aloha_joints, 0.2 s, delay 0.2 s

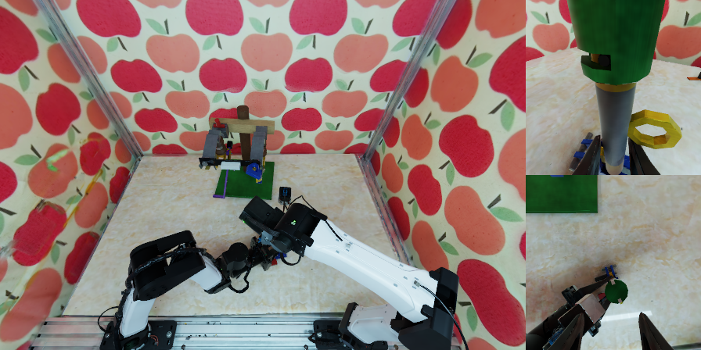R joints 55 82 80 -72 27 57, 228 -109 215, 52 -7 -85, -11 -99 2, 52. L joints -60 122 39 72 0 0, 249 -112 65, 51 -84 -18, -85 -52 0, 27. Camera -59 -56 798, 65 0 -76, 0 -100 0
[-1.039, 2.129, 0.686, 1.255, -0.007, -0.008, 0.29, 0.968, 1.430, 1.393, -1.260, 0.479, 0.997, 0.55]

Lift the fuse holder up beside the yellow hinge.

[-1.039, 2.143, 0.687, 1.258, -0.005, -0.009, 0.28, 0.968, 1.430, 1.393, -1.260, 0.479, 0.997, 0.56]
